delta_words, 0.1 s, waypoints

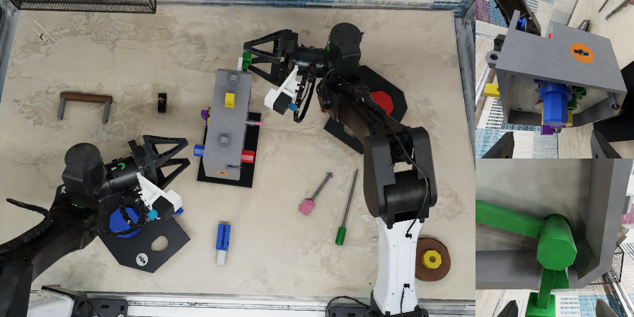R 34 816 475, -99 1 13, -1 -100 2, 63. L -102 837 274, 90 15 41, -2 95 -31, 59. Camera 1002, 1 95 30, 100 -1 0

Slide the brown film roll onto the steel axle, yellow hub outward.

R right 22 up 1 near 3 tipaway 0 open 2 L right 1 down 1 tipaway 0 open 1
